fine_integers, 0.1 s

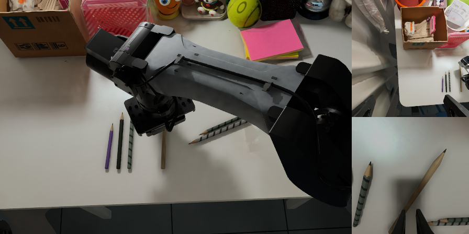R 243 61 27, -1 -3 -100, 43 -90 2, 17. L 273 352 308, 47 -2 -88, -2 -100 1, 94. Camera 0 -5 709, 35 6 -93, 2 -100 -6
24311,6115,2693,30392,6907,-261,1656,27264,35210,30835,30341,-188,7575,9450

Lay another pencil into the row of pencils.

24453,6210,4315,27421,15041,-139,1576,27261,35209,30839,30339,-191,7577,9460
